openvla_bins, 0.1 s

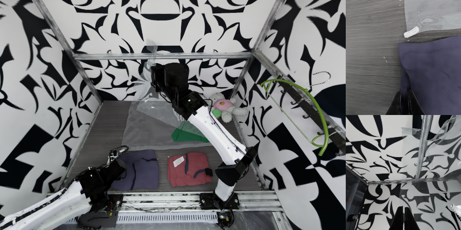R -83 -196 531, -52 -68 52, -8 65 76, 1. L -334 304 713, -22 6 97, 97 9 22, 9. Camera 801, 0 -63 -78

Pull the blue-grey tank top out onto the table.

128 128 128 128 128 128 0 126 129 129 127 126 129 0
